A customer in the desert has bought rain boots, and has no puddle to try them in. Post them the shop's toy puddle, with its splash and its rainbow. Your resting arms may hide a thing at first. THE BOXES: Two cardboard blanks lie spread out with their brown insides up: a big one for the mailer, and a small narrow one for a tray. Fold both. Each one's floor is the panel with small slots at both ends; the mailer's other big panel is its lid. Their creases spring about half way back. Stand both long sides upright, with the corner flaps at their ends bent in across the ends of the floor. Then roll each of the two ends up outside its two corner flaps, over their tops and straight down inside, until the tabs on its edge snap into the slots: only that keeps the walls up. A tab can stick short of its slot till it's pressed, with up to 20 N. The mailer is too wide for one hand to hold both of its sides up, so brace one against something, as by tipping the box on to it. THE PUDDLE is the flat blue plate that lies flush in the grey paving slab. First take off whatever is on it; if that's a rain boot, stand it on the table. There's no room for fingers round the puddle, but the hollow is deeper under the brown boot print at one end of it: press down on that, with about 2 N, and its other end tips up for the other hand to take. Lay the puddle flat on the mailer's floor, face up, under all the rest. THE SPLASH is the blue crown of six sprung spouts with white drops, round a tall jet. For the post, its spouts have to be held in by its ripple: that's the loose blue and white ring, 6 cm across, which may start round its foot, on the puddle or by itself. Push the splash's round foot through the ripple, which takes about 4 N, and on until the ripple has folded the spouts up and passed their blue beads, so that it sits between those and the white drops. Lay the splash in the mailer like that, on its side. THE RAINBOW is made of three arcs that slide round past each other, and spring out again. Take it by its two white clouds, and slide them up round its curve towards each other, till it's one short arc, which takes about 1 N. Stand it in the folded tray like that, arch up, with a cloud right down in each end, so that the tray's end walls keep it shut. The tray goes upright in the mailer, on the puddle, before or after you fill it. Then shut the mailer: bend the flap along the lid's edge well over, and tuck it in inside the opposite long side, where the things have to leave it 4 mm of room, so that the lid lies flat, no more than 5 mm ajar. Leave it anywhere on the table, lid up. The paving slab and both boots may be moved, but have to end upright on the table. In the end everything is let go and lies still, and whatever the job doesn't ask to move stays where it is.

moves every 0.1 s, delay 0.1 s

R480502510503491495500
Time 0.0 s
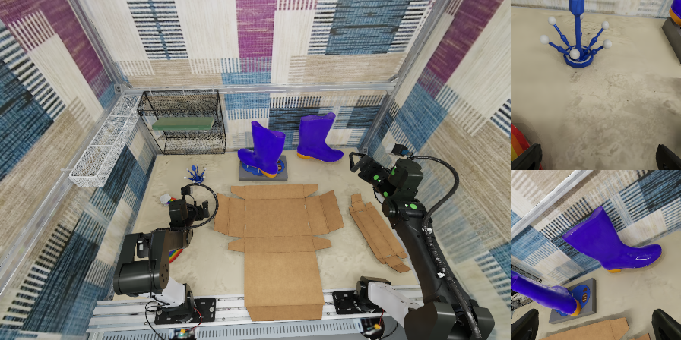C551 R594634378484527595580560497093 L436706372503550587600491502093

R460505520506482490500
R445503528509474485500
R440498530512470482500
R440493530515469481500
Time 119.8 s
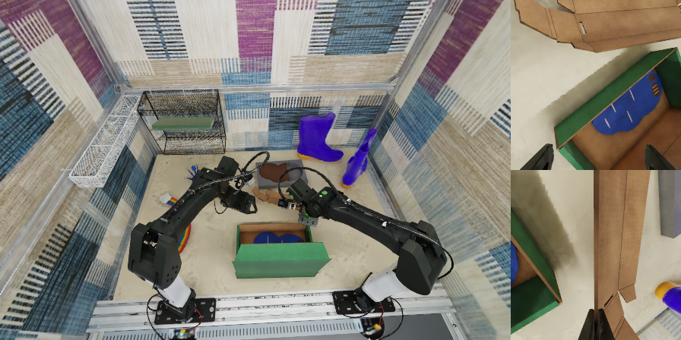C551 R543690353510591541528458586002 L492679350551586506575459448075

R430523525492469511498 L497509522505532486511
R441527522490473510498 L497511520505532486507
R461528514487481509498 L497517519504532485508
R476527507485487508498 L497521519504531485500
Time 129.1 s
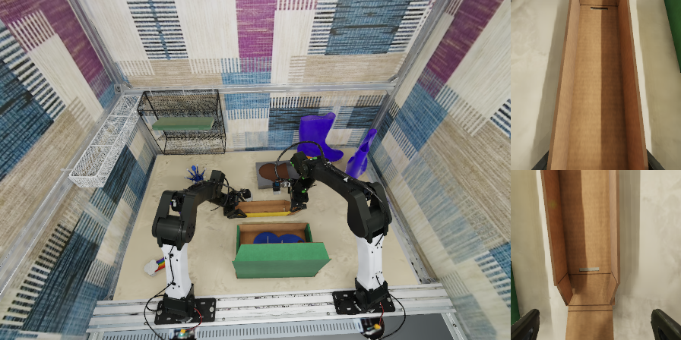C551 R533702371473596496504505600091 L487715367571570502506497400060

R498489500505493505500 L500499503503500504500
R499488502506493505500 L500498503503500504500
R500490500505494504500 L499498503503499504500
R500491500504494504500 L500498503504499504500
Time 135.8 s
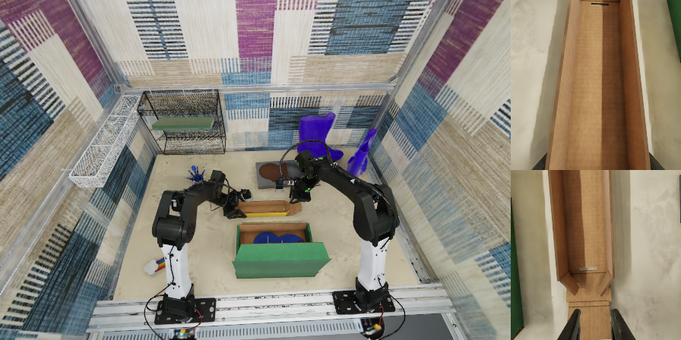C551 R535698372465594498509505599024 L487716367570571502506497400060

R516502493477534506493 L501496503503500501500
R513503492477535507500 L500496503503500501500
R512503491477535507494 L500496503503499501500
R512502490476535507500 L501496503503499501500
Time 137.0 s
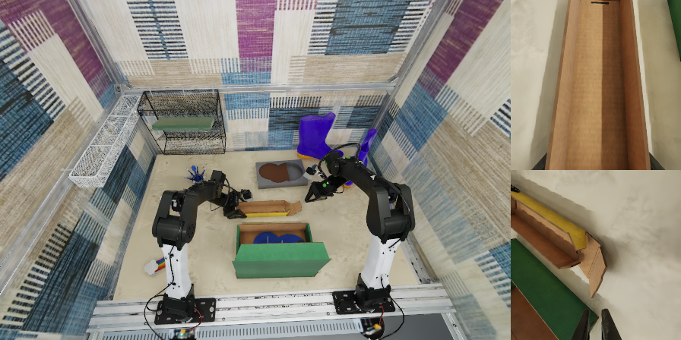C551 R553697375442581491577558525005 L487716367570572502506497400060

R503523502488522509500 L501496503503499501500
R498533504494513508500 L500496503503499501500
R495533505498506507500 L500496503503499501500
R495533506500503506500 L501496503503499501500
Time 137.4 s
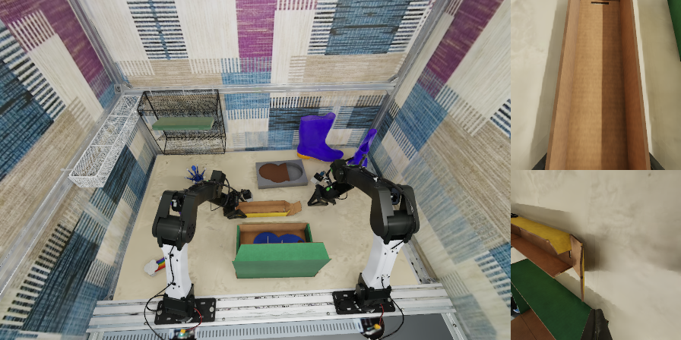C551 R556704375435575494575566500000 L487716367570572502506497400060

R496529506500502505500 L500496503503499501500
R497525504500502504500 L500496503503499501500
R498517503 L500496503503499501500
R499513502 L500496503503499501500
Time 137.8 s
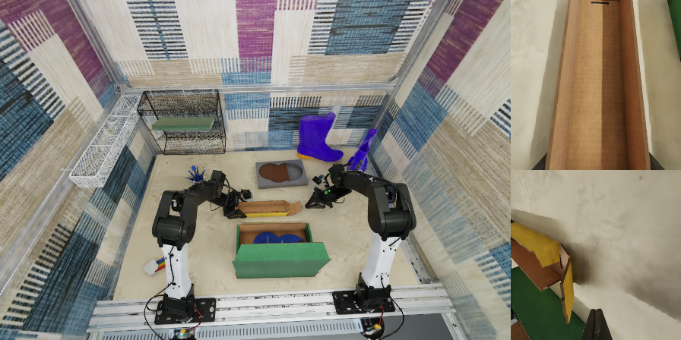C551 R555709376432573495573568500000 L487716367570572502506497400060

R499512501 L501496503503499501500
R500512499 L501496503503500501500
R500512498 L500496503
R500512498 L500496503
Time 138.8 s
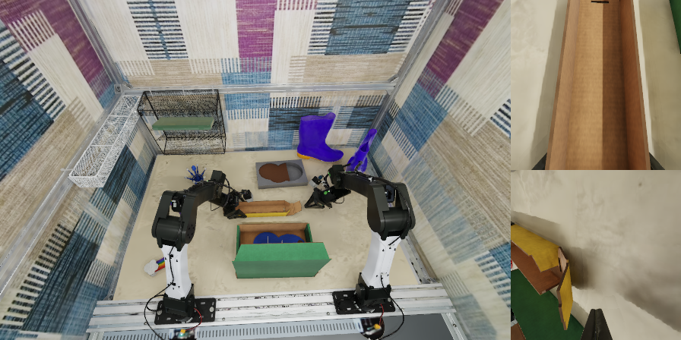C551 R555711376431572495572569499000 L486716367569573503506499400060

R501507499 L501497502
R501506499 L502497502
R500507499 L502497502
R500507499 L502497502
R500507499 L502497502
R500507499 L502497502
R500507499 L501497502
R500507499 L501497502
R500506499 L501497502
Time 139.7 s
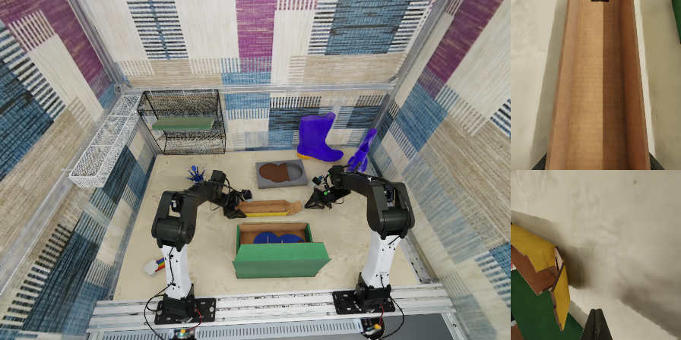C551 R555711376431572495572569498000 L486716367568573503506499400060

R500504499 L501497502
L501497502
L501497502
L501497502
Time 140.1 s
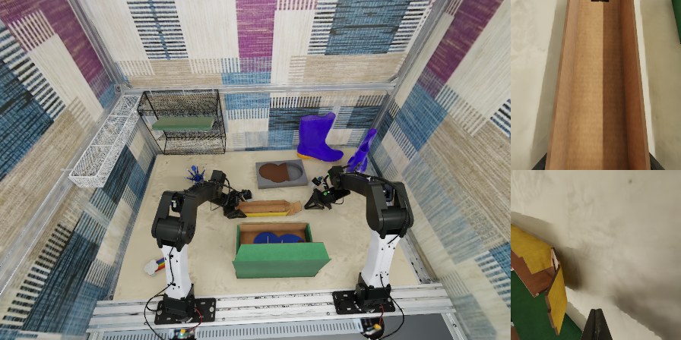C551 R555712376431572495572569498000 L486716367568573503506499400060

R491502497500500501514 L501497502
R482501496500500503507 L501497502
R476498497500501506510 L501497501
R472493499500501508500 L501497501
R474487502501501510521 L501497501
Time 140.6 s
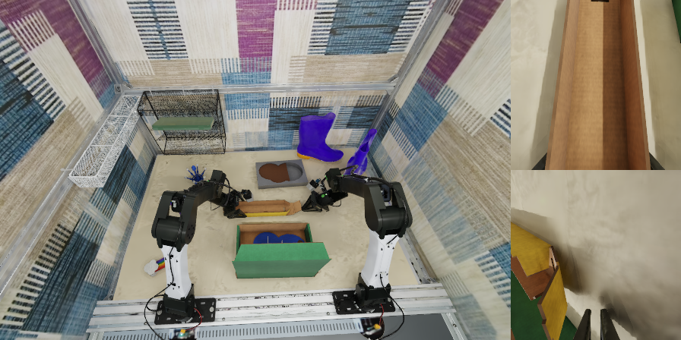C551 R550714374428569494569572497012 L486716367568573503506499400060

R475483504501501512517 L501498501
R475481504501501512520 L501498501
R474481502501501512512 L501498501
R472483501501501512510 L501498501
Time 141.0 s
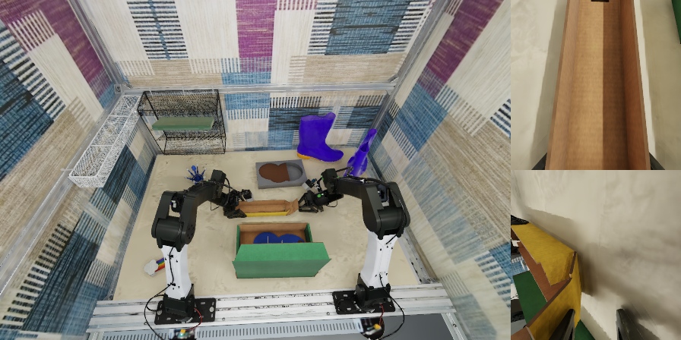C551 R545712375422562494562578496039 L486716367568573504506499400060

R470483500501500513505 L501498501
R468484500501500511500 L501498501
R469485502502500509500
R470483504502500502492
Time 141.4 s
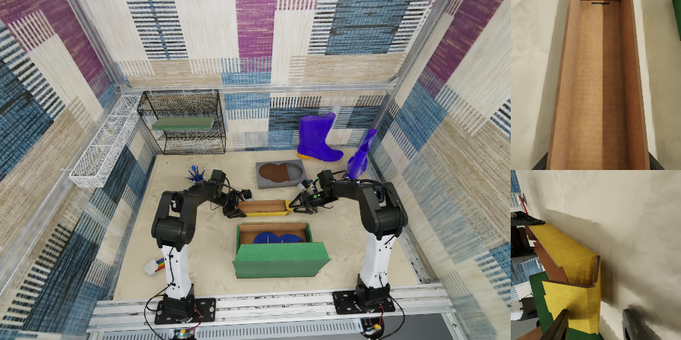C551 R539710374417555494555583495044 L486716368568573504506500400060

R472480506502500495492
R480483506502500486491
R488486508503501479495
R493488507504501475494
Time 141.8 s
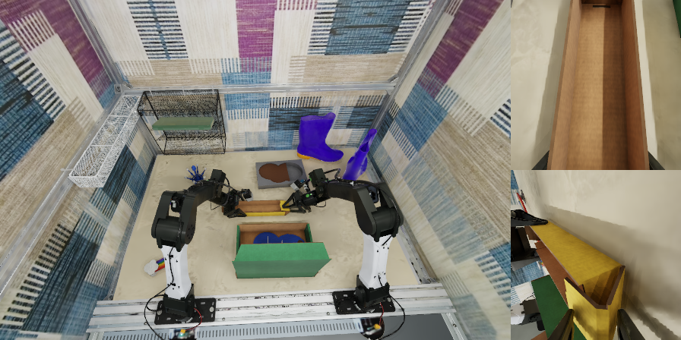C551 R532710374421561492562578494033 L486715368568573504506500400060

R495489505505501474500 L502500498
R497494504505501473494 L502500498
R499498503505501473495 L502501498
R500498503505501479500 L501501498
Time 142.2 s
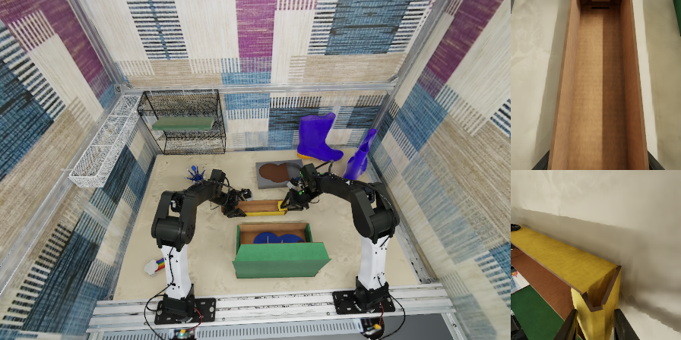C551 R530710374439579492579561497027 L486715368569573504506500400060

R501499503504502479500 L501501498
R502500503503502477500 L502500498
R503501504503502473495 L502500498
R504503503502502471495 L501501498
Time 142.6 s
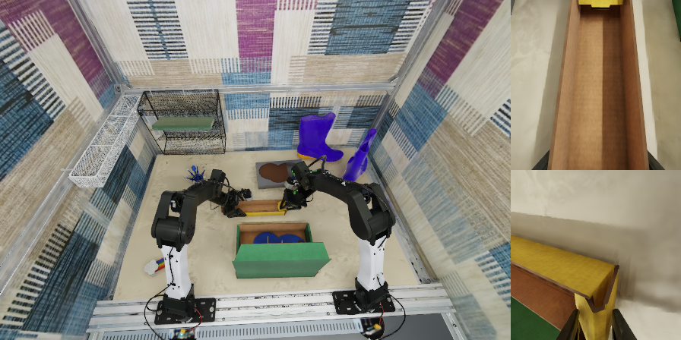C551 R529711374456590494590544499024 L486715368569572504506500400060

R505504503502502470494 L501501498
R506504503503503470500 L501501498
R508505502503503470494 L501501498
R509505502503503470500 L501501498
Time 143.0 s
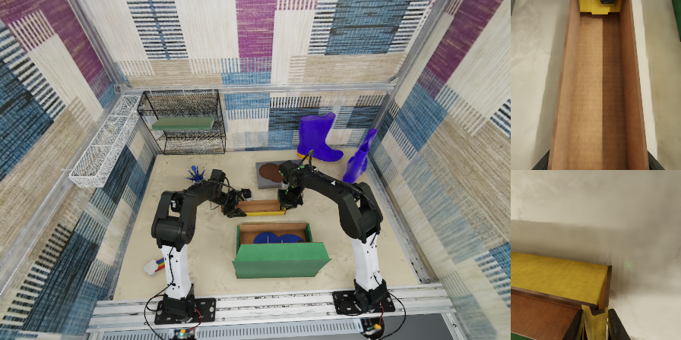C551 R529712374479597494598522501019 L486715368569572504506500400060

R509504502503502478500 L501501498
R508502502503502485500 L501501498
R507499503503502491484 L500502499
R505498504503502494484 L499502499
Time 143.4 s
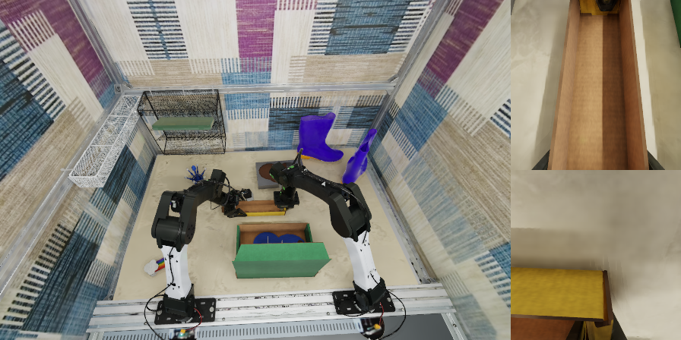C551 R530714374496600495600504501012 L487715368569572504506500400060

R502497504503502496493 L498502499
R501497504503501496493 L497502500
R501497504503501496493 L497502500
R503498504503501496493 L497502500
R505498505503501496493 L497502500
R505498505503501496493 L497502500
R504498505503501496493 L497502500
R504498504503501496493 L497502500
R504498505503501496493 L497502500
R505498505503501496493 L497502500
R504498505503501496493 L497502500
R504498505503501496493 L498502499
R504498504503502496493 L498502499
R505498505503502496493 L499502499
R505498505503501496493 L498502499
R504498505503501496493 L499502499
R504498504503501496493 L498502499
R504498504503501496493 L499502499
R504498505503501496493 L499502499499499501518
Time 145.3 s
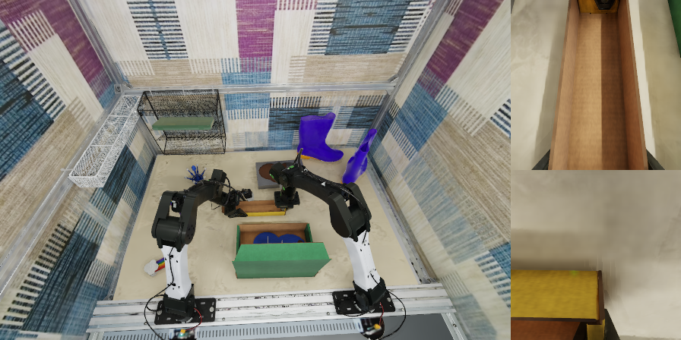C551 R530714374497600495600503500008 L487715368570572504505500400060

R505498505503501496493 L499502499499499501518
R505498505503501496493 L498502499500499501510
R504498505503501496493 L498502499
R504498504503501496493 L498502499
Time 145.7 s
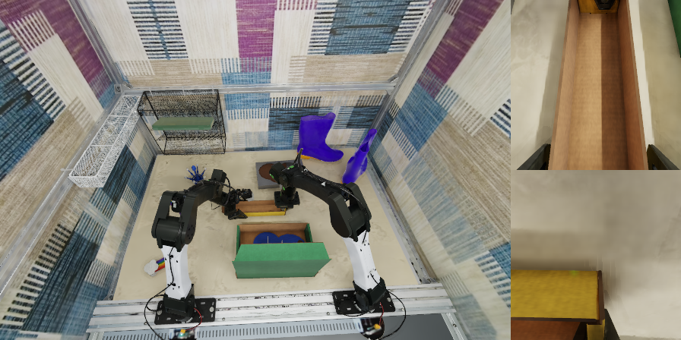C551 R530714374497600495600503500008 L487715368570572504505500400077

R504498504503502496493 L498503499
R502498502501501498493 L493479501
R500498500500500500493 L489455504499499502500
R500498500 L481451504499500512509
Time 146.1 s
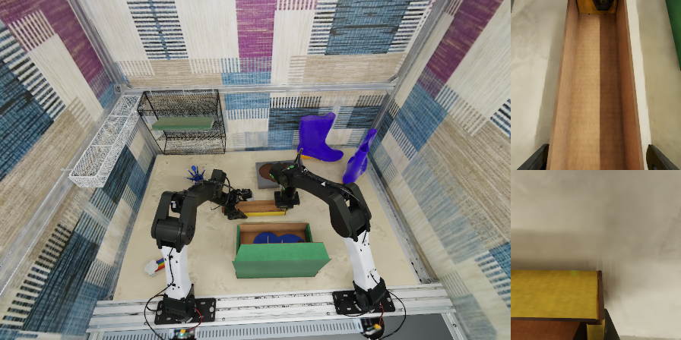C551 R530714374497600495600503500008 L487711367569572503506498400077

L474457503500500522509
L467480493496501532511
R500498500 L461497486493500538507
R500498500 L467520485492501532500
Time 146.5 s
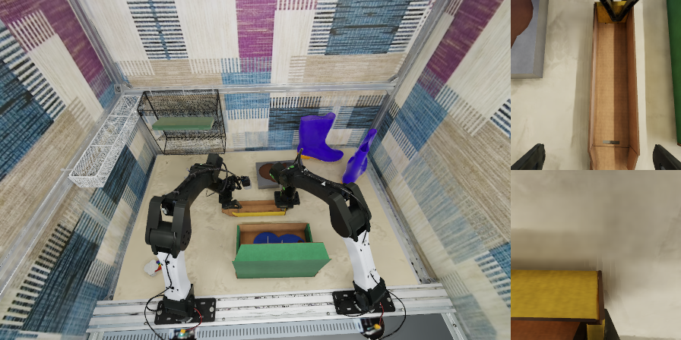C551 R530714374497600495600503500008 L479696371552585507507503400091

R501498501 L475537486493501524500
R501498501 L483536490495501516500
R501498501 L489530492495501510500
R501498501 L494520498497502506500
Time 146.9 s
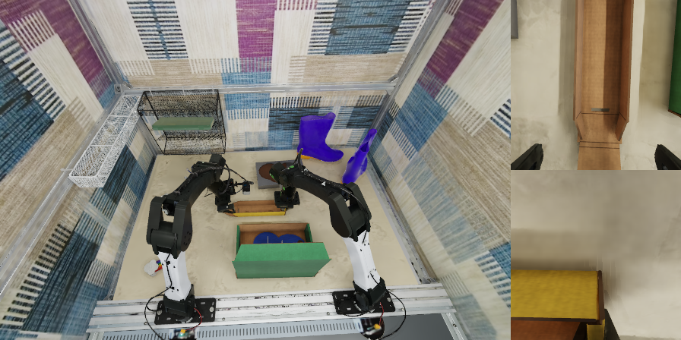C551 R530714374497600495600503500008 L474701367537593503507501400091

R501498501 L497516500498502504500
R501498501 L498516499498502504500
R501498501 L498515499498502503500
R500498501 L499515499497501503500
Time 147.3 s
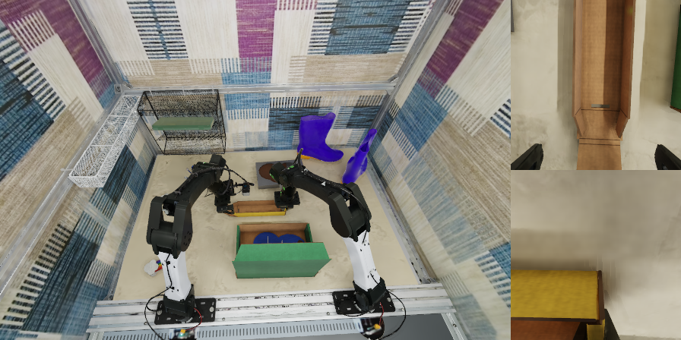C551 R530714374497600494600503500008 L473701368536593504507501400091

R500499502 L499515498497502503500
R499499502 L499515498497501503500
L499515498497501503500
L499515498497502503500
R499499502 L499515498497502503500
R499499502 L499515498497501502500
L499515498497501502500
L499515498497501502500
L499515497497502503500
L499515497497502503500
L499514497497501502500
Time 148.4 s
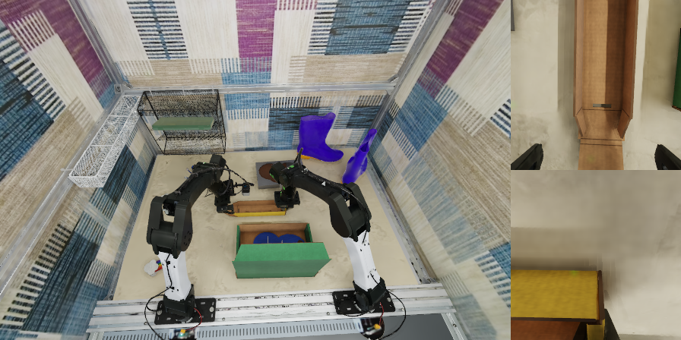C551 R530714374497600494600503500008 L473701368535594504507501400091

L500513498497501502500
L500512498497501502500
L500511498497501502500
L500511498497501502500
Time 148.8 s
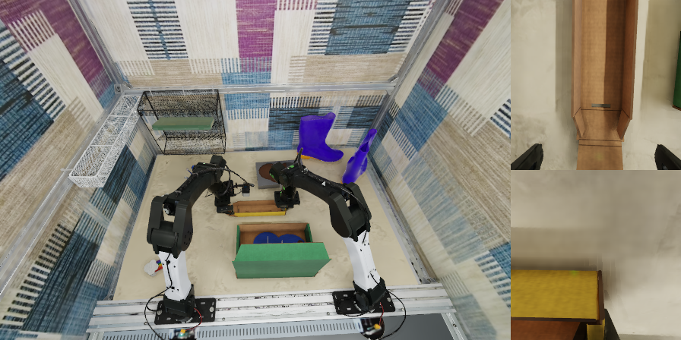C551 R530714374497600495600503500008 L473702368535594503507501400091

L500510498498501502500
L500510498498501502500
L499516498497502502500
L498520498497502502500
L498524498497502502500
L497524498497502502500
L497522499498502502500
L497519500
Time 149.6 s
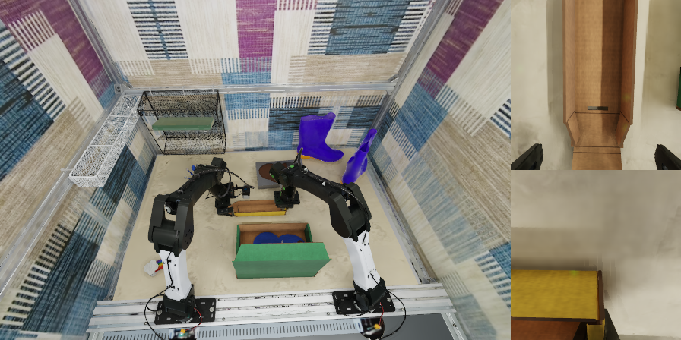C551 R530714374497600495600503500008 L473706367535594502506500400091

L498519500
L499520500
L498518500498501501460
L498515499498501501460
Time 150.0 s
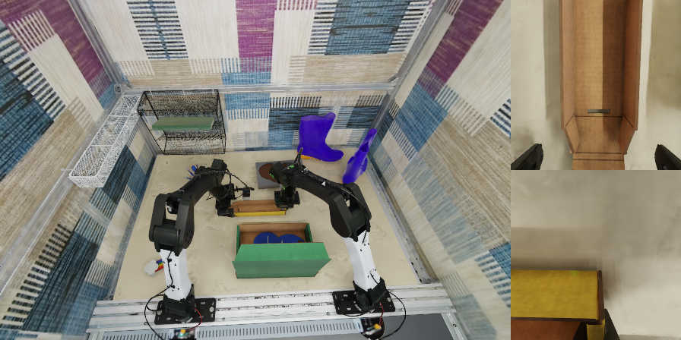C551 R530714374497600495600503500008 L473708367535594502505500400082

L498512499498501501460
L499511499498501501462
L498511499498501501471
L498511498498501501490
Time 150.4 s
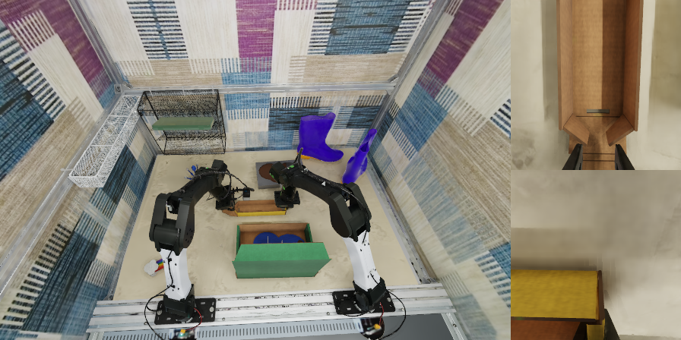C551 R530714374498600496600502500008 L473709368535594502505501400020

L498511498497501502500
L499511498497501502500
L498510498497501502500
L498510499
L498510499
L498510499
L498510499
L498510499
L498510499
L498510499
L498509499
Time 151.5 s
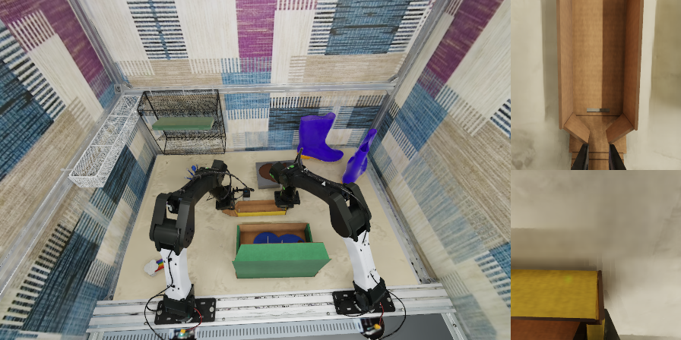C551 R531714374498600495600502500008 L473709368535594502505500400016

L498508500
L498508499
L498508499
L498508499
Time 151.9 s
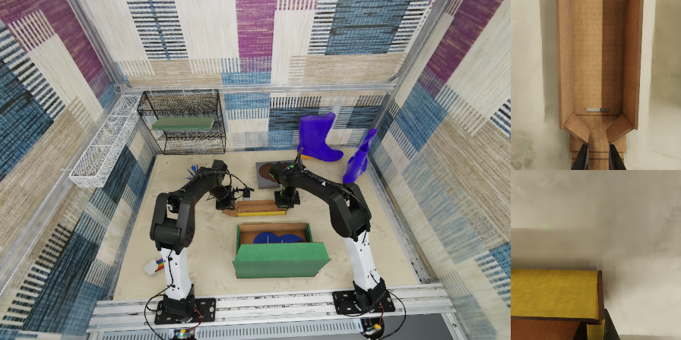C551 R531714374498600495600502500008 L473709368535594501504500400016

L498508499
L498508499
L498508499
L498508499
L498508499
L498508499
L498485500499499501509
L498463501499499501509
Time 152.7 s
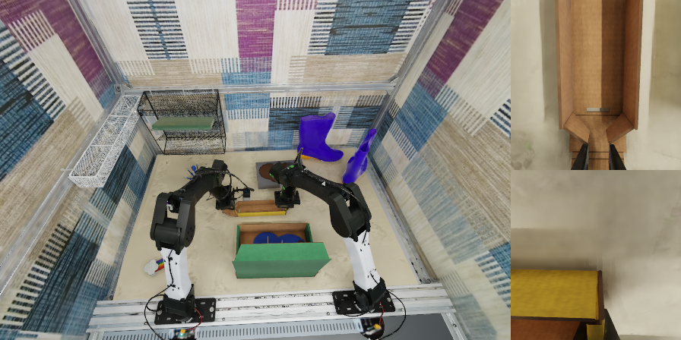C551 R531714374498600495600502500008 L473709367534594501504499400017

L493467501493488498500
L488476500488477495500
R504500501 L484489493481468492494
R504500501 L483492492477463491494
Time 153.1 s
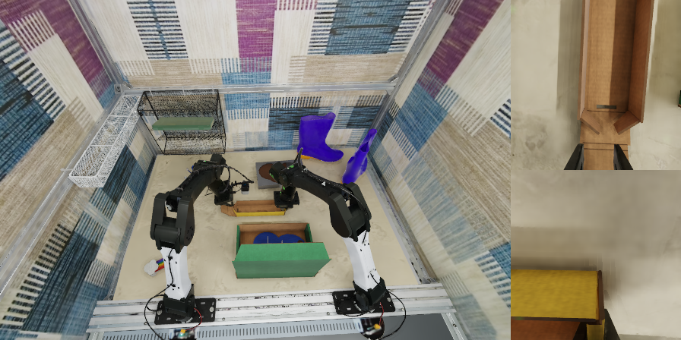C551 R529714374495600494600505500008 L471704369534594499514494401023

R504500501 L487488494477461489492
R504500501 L490484496478460488500
R504500501 L491482497479460488494
R504500501 L491482497478459488500
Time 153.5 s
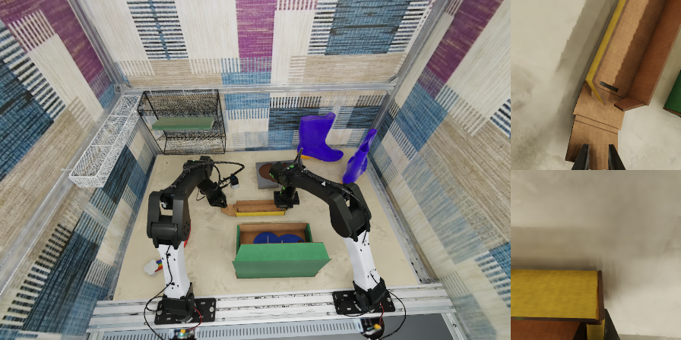C551 R529714374495600494600505500008 L464704367542591493547472416014

R504500501 L492483496478459488495
R503500501 L492485495478459488500
R503500501 L492483495478459488500
R502500500 L491481495477459487500
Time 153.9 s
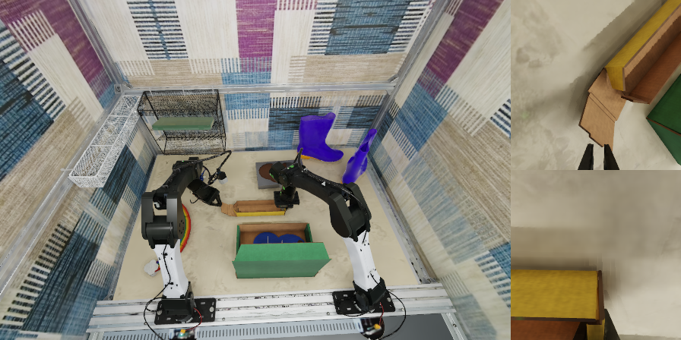C551 R530714374496600495600504500008 L460703366551586494572454448008

R502500500 L491481499478459487500
R502500500 L491484500478459486500
L497502498484470487492
L503517499490480488492
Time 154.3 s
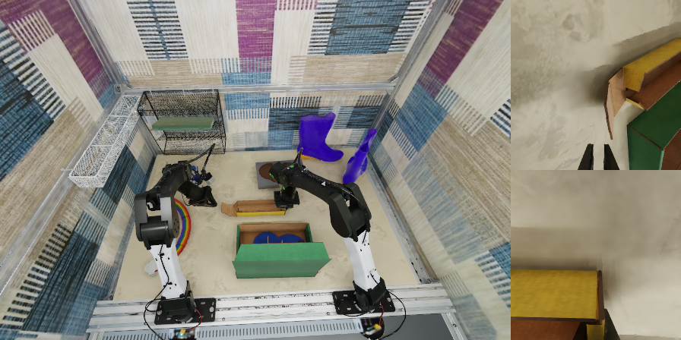C551 R530714374496600495600504500008 L456703365562579498579438495000

L507521502497489490500
L508520506500494491500
L507512507503496493500
L506506507504497494500
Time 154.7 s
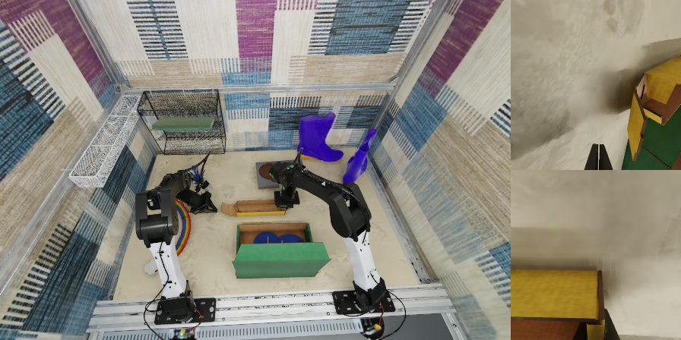C551 R530714374497600495600503500008 L457711364566575498575434504000

L505498505503497495500
L504494505503497496500
L504492503502498496500
L504492501501498496500
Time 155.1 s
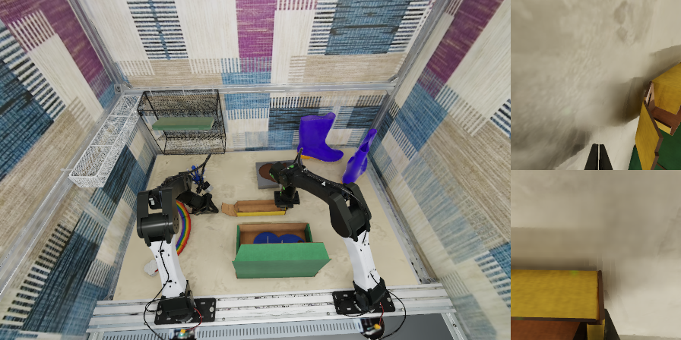C551 R530714374497600495600503500008 L458714365567574500574433503000

L504491501501498496500
L504491501501498496500
L503491501500498496500
L503492500500498497500
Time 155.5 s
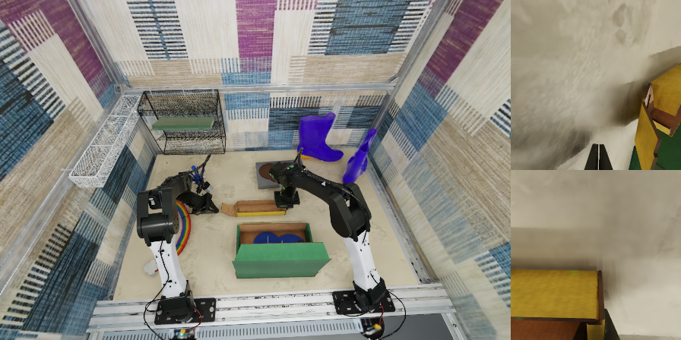C551 R530714374497600495600503500008 L458714366567574500574433503000

L503492500500498497500
L503491500500498497500
L503491500500498497500
L503491500500498497500
L503491500500498497500
L513487500500498494514
L523482499501497493507
L527481499501498491513
L529478501503498489507
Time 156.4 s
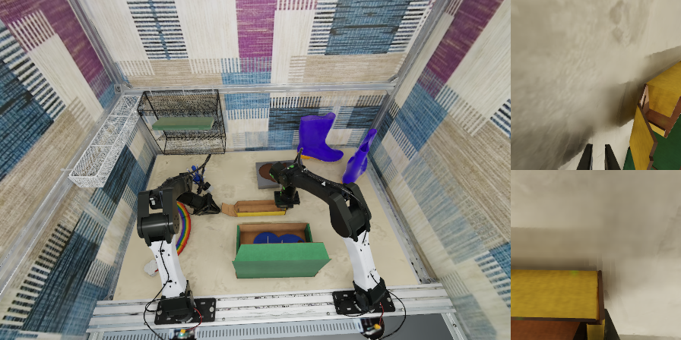C551 R530714374497600495600503500008 L461714365570571500571430506009

L526473506505498488523
L524472506506498487517
L524471506506499487518
L526471506506500487510
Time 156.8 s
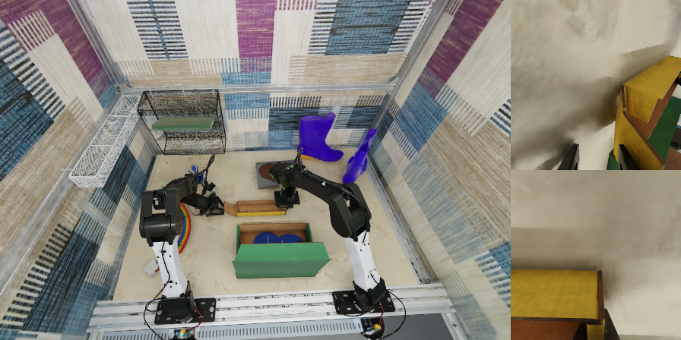C551 R530714374497600495600503500008 L468711365577564501564424508033

L528472505505500487508
L529473505505500487500
R497500499 L530475504505500489500
R497500500 L529477505506500491500
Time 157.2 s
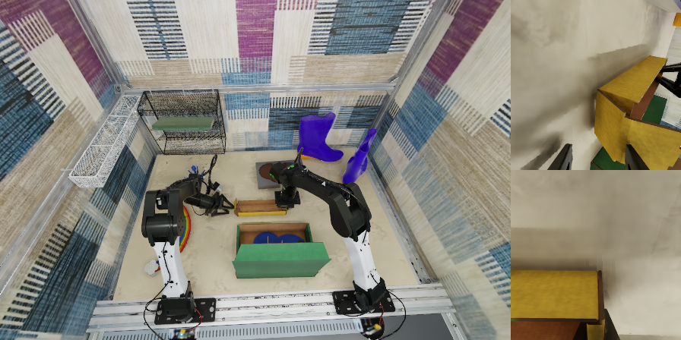C551 R531714374498600495600502500008 L475709365583556501556417508042

R497500500 L526479506506500498493
R497500500 L523482507505500505493
R497500500 L517483508505500514491
R497500500 L510486508504500521495
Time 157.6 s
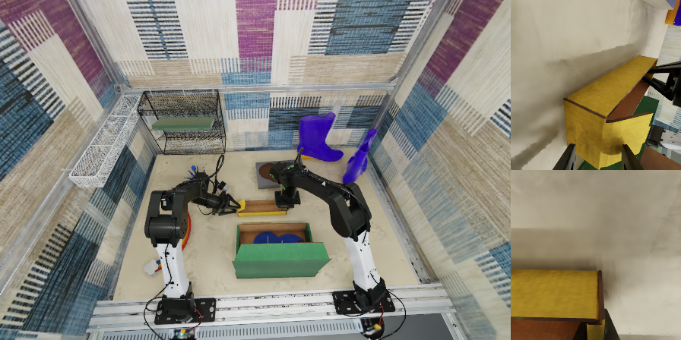C551 R531714374499600495600501500008 L482707365582557500557418508034

R497500500 L503487510505499525493
R496500500 L501487509505499526495
R496500500 L501488507505499527494
R495500500 L500489507505500527500
